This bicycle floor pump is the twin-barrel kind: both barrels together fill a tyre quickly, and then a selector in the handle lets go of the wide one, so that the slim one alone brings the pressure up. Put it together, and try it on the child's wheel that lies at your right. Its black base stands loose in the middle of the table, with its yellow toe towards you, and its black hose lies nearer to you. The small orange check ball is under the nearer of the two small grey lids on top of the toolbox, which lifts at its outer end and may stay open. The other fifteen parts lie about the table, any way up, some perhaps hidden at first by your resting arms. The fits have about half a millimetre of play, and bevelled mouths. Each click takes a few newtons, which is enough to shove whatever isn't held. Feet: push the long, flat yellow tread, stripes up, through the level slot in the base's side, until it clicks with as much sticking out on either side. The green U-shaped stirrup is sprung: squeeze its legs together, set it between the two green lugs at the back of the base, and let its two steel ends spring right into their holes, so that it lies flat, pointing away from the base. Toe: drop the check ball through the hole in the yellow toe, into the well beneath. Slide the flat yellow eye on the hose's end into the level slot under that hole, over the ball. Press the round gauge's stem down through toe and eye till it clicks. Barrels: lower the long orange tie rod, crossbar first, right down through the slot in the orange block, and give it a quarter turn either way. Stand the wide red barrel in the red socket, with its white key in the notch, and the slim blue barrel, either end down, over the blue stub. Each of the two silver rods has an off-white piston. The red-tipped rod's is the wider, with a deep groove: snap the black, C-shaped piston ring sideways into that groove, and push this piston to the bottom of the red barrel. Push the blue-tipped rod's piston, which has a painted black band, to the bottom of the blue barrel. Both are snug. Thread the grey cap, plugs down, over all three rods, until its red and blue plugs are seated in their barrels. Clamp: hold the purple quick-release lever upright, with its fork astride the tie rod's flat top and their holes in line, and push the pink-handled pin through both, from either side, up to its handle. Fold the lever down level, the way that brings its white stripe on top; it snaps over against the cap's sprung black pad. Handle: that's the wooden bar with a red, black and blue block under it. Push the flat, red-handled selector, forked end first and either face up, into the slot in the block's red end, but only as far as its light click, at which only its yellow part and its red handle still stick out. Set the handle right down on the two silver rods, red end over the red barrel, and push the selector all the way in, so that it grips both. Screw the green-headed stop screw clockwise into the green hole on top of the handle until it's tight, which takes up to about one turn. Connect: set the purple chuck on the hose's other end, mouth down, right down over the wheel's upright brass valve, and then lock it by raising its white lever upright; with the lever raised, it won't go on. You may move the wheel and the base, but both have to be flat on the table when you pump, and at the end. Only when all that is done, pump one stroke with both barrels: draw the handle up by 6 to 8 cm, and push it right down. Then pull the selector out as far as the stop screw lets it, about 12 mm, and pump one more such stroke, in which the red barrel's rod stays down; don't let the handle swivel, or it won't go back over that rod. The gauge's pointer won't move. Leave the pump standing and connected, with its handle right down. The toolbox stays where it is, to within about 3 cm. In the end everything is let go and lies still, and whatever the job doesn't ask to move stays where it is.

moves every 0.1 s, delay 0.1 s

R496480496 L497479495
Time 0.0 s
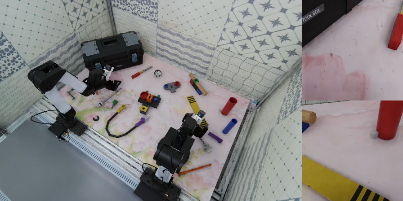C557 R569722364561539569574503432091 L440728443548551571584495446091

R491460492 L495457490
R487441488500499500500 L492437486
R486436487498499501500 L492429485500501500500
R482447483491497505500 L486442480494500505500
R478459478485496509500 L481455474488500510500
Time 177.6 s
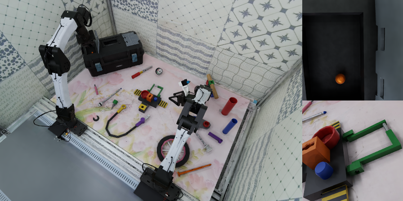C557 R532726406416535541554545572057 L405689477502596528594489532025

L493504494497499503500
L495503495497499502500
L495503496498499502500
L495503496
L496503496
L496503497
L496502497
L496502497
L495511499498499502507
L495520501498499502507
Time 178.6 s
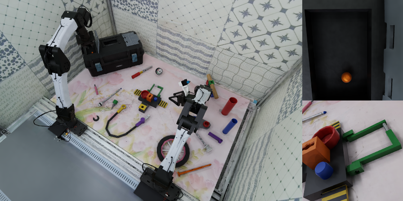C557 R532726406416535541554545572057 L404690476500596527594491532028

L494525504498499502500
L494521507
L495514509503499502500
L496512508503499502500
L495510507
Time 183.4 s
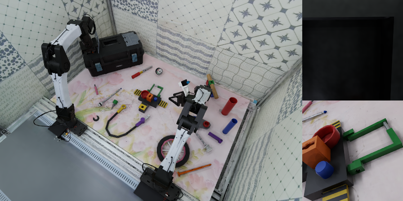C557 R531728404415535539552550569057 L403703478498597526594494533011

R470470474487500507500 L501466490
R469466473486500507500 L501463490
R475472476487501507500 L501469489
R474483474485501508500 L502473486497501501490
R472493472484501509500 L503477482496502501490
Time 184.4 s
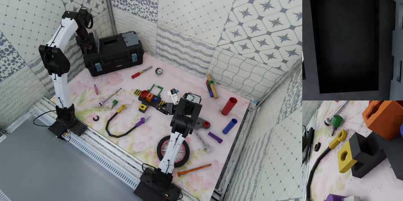C557 R509726382408530525538583541057 L406691467497598520596497528011

R491493496498501503500 L513480466503508500490
R498489504503501501500 L513484465502509500490
R500489504503502500500 L516490457500510500490
R500489503503501500500 L514488469502508500490
R500489503503501500500 L515489470502509500490
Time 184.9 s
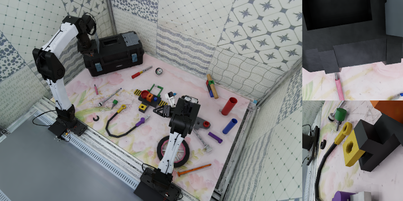C557 R507727381408530524537585537057 L411688453499598518599498517011

R499489502503501500500 L518491469502509500490
R499489502503501500500 L522495462500512501490
R499489502504501500500 L517492471501509500490
R499488501504500500500 L517493474502508500490
R499488501503500500500 L520497472501509500490
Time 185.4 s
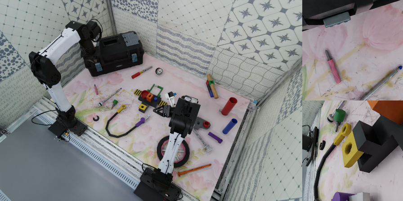C557 R507727381408530525537585537057 L419689442501599517600498504011

R499488501503500500500 L525501466500511501490
R499488501503500500500 L520497475501508500490
R499488501503500500500 L520497479501506500490
R499488501503500500500 L522500479501507500490
R499489501503500500500 L528504473500509500490
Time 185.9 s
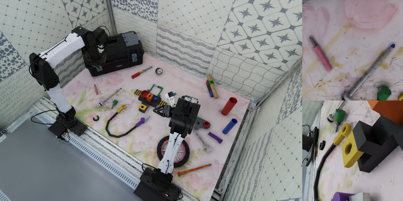C557 R507727381408530525537585537057 L428692432501599514599500490011

R499489501503500501500 L522502479501507500490
R499492500 L522501482501506499490
R499495500 L525503482500507499490
R499496500 L531508477499510500490
R499496501 L525507482499508501490
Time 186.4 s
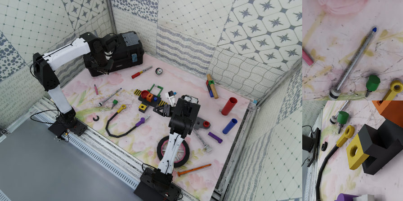C557 R507725381408529525537584539057 L439695423503599513597500475011

R500496501 L525511482498507501490
R500496501 L527512481498507501490
R500497501 L533514477497509501490
R500497501 L526510481498508501490
R500497501 L526510482497507501490
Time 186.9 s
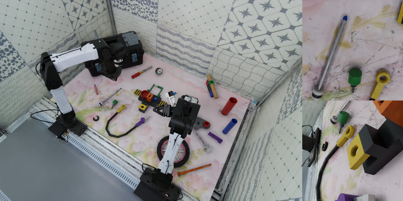C557 R507725381408529525537585539057 L450701416502600509592502462011

R500497501 L529508481498508500490
R500497501 L535510477497510500490
R500497501 L530505481498508499490
R500497501 L530504482498508499490
R500497501 L531504481498509499490
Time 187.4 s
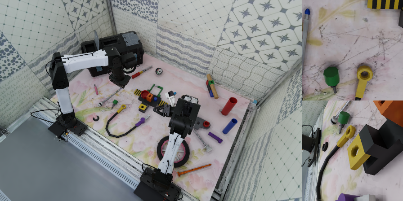C557 R507724381407528525537585539057 L460707409501600506587502451011

R500498501 L537507477497511499490
R500498501 L529506480497509500490
L528506480497510500490
L530505479497511500490
L534506476497512500490
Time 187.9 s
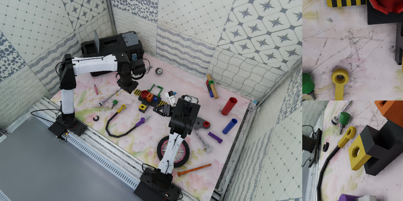C557 R507724381407528525536585539057 L471711403501600504581501442011

L527506478497511500490
L521505480497509501490
L518502485498508500490
L519500485498507500490
L515501484498507501490
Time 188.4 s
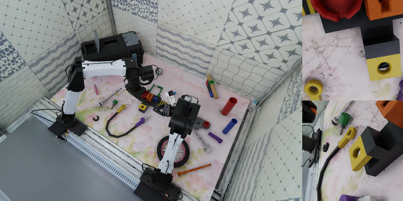C557 R507724381407528526537584539057 L481715397502600501574499433011

L512501485498506502490
L508501487498505502490
L506500489498505502490
L506500489498505502490
L507499489498505502490
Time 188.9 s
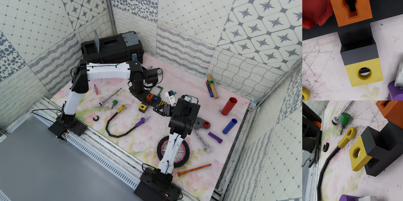C557 R507724381407528525536584539057 L485717394502600500571499429011

L507500488498505502490
L503499489498504502490
L500498491498503502490
L499497492498502502490
L499497493499502502490
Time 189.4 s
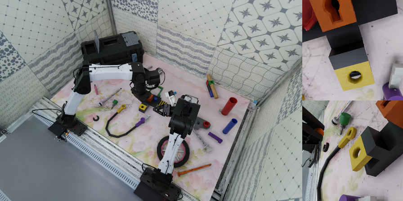C557 R507724381407528525536584539057 L487718393502600500569498427011

L499497493499502502490
L499497493
L499497493
L499497493
L499497494
L499497493
L499497494
L499498495
L499498496
L499498496
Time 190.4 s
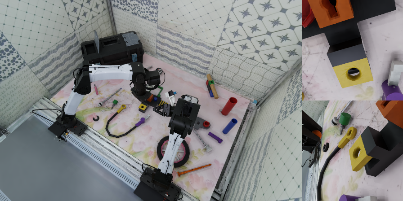C557 R507724381407528525536584539057 L487717392501600500568499427011

L500498496
L500498496
L500498496
L499499496
L499499496
L499499496
L499499496
L499499496
L499499496
L499499497
L500499498
